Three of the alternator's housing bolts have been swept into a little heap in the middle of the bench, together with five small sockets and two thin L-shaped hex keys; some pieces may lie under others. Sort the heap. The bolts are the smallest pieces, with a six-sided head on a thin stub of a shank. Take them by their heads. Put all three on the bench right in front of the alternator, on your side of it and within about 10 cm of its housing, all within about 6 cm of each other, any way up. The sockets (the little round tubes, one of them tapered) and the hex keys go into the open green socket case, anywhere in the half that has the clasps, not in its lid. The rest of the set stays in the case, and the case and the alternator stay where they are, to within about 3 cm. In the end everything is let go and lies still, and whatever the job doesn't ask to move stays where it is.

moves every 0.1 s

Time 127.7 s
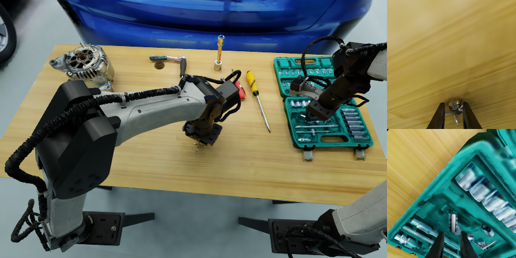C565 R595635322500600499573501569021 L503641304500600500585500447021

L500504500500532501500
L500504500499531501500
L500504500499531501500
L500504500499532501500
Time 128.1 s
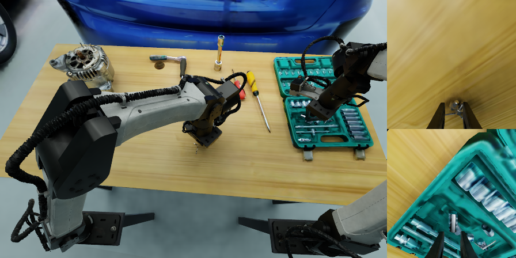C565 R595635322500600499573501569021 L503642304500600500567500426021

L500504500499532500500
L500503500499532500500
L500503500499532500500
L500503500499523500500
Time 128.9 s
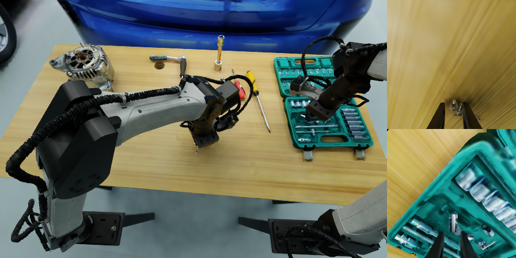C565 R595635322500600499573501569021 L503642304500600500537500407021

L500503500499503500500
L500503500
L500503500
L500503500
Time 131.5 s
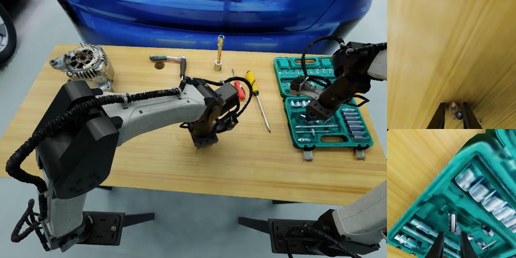C565 R595635322500600499573500569021 L503643304500600501535500406021

L489496492
L491496493
L492496494
L492495494
L492495493
L492496493
L492496493
L492495494
L492495494
L492496493
L492496493
L492496493
L492496493
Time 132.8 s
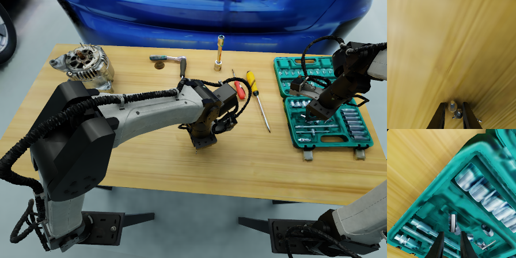C565 R595635322500600499573500569021 L502643304501600501535501406021

L492496494
L493496495
L496496496
L496496496
L496496496
L496493497
L496491497
L496491497
L496492496
L496494496
L496496497
L496496497
L496496497
L496496497
L496496497
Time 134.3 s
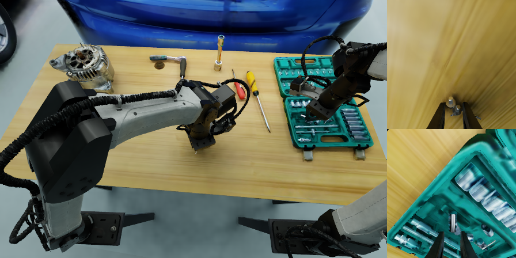C565 R595635322500600499573500569021 L501643303500600501535500406021

L497496497
L498496498
L499496498
L499496499
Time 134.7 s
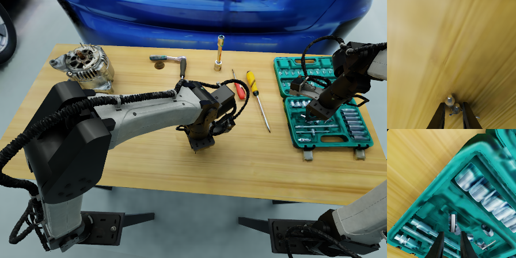C565 R595635322500600499573500569021 L500643302500600500535500406021

L499496499
L499496499
L499496499
L500496499
L500496500
L500496500
L501496501
L502496501
L502496501
L502496501
L502496501
L502496502
L502496502
L502496502
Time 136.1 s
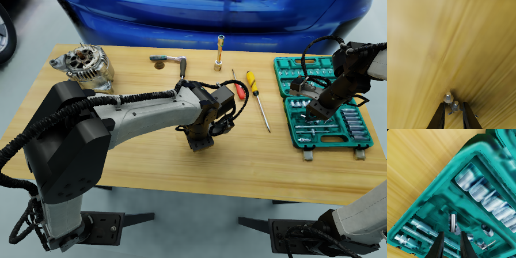C565 R595635322500600499573500569021 L499643302499600499535500406021

L503496501
L503496501
L503496502
L502496502501500499495
L502496502501500499495
L503496502501500499494
L503496502501500499494
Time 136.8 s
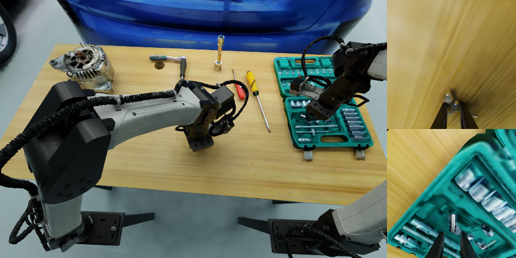C565 R595635322500600499573500569021 L499643301498600499535500406015

L503496502501500499494
L503496503501500499495
L503496503502500498495
L503496503502500498495
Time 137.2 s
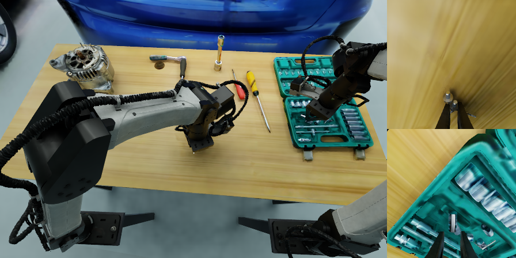C565 R595635322500600499573500569021 L499643301498600499535500406009

L503496503502500498495
L504496504502500498495
L504496504502500498507
L504497504
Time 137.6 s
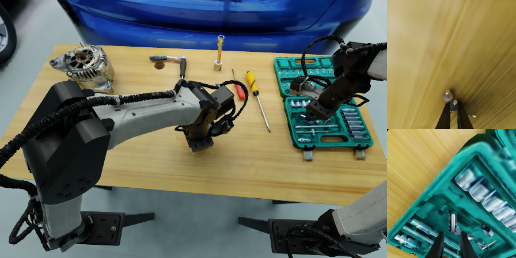C565 R595635322500600499573500569021 L499643301498600499535499406009

L504497504
L504497504
L504497504
L504497503
L504497503
L504497503
L503498503
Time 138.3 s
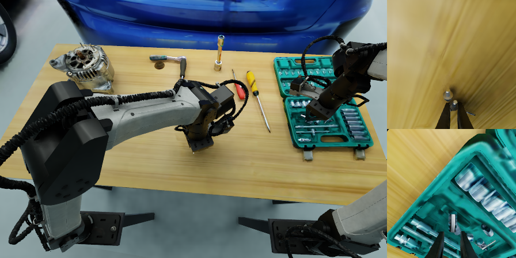C565 R595635322500600499573500569021 L499642301499600499535500406009

L503499504
L503499503
L503499503
L504499503
L503499503
L503499503
L503499503
L503499503
L503499503
L503499503
L503499503
L503499503
L503499502
L502500502
L502500501
L502500501
L502500501
L500485502
L499470502
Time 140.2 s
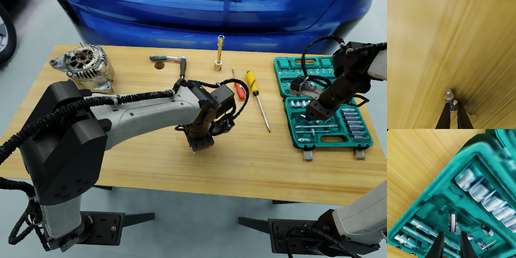C565 R595635322500600499573500569021 L500641302500600500535500406009

L499457501
R496486498 L491457503500501501500
R492471497 L481464503499503502500
R490462497 L473476501498503504500
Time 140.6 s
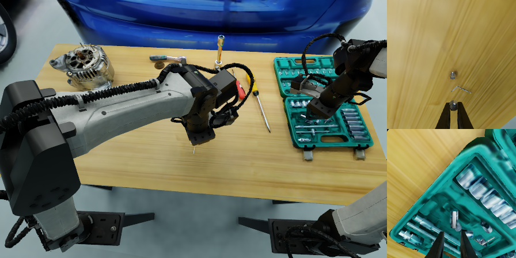C565 R594631322500600500572500569021 L499629303504600503533502406009

R479463494500503500500 L463484504498504505500
R469472487498507500500 L456488506499505505500
R460484482496510501500 L449493506499506506500
R458491481496512501500 L447497507499507506500
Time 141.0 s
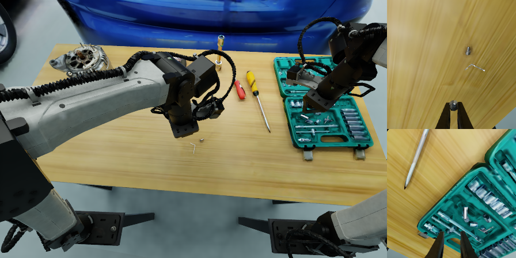C565 R584621322501600502574498567021 L488624307503600505530504405009

R459497480497514501500 L449500508499508505500
R460502478496516501500 L451503508499509504500
R460506477496516500500 L453504510500509503500
R460507479496516500500 L455504512501509502500
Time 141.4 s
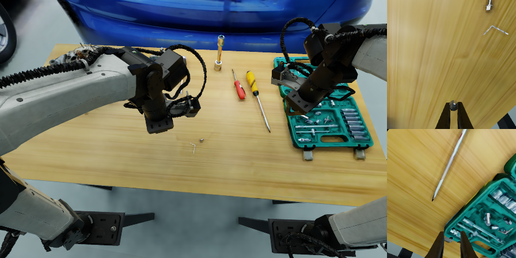C565 R570620318500600502581499559021 L471624309499600503525504403009

R460507479496516500500 L457503514502509501500
R462506481497517500500 L458503515503510501500
R462506481498517500500 L459503516503510501500
R462506481498517500500 L459504515503510501500
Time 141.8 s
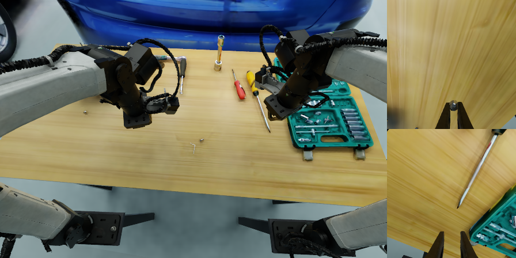C565 R556620314500600501587500549021 L457624313499600506519506402009

R462506482498517500500 L458504515502510501500
R462507484498517499500 L458504514502510501500
R463507485499517499500 L458504515502510501500
R462507486499517499500 L458504514502510501500
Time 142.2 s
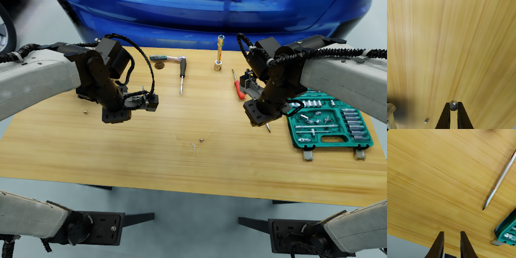C565 R542621309500600501592500539021 L442624318499600508513509401009

R462508488499517499500 L458504514502510501500
R462508490499517499500 L459504514502510500500
R461509492499517499500 L459504514502509500500
R461511492498518499500 L460505513502509499500
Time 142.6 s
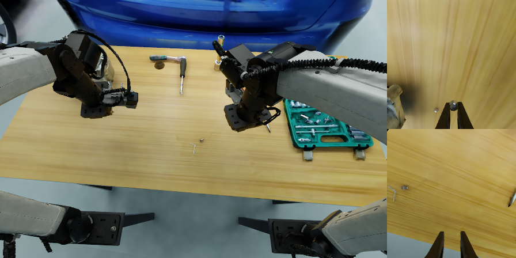C565 R528620305499600502596501527021 L428624322497599511508511401009

R461513491497518498500 L461505513502510499500
R461513491497518498500 L462506514501510498500
R461514490497517497500 L463508515501510498500
R462515489497517497500 L464510517501510497500
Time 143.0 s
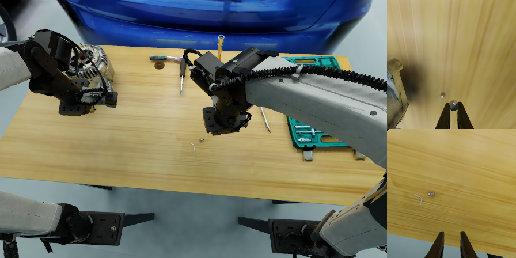C565 R514621302498600503599502515021 L413624324497599514503514401009

R463518488497517497500 L464514520501509497500
R465520488497517496500 L464518522501509497500
R478518492497514496500 L477516518501508497500
R483523494497513496500 L484521516501508497500
